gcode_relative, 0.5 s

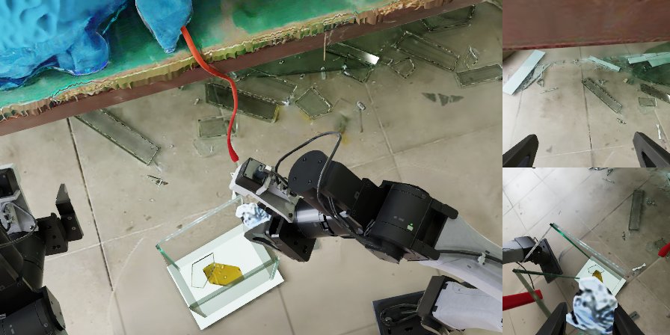R 171 11 370, 19 68 -71, 81 -51 -28, 42. L 272 322 358, 82 -1 -57, -1 -100 1, 92. Camera 11 53 1321, 24 -5 -97, -20 -98 0

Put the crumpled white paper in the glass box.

T1 G91 G1 X-25.6 Y63.7 Z-57.2 A-12.6 B14.3 C-1.5 S35.6
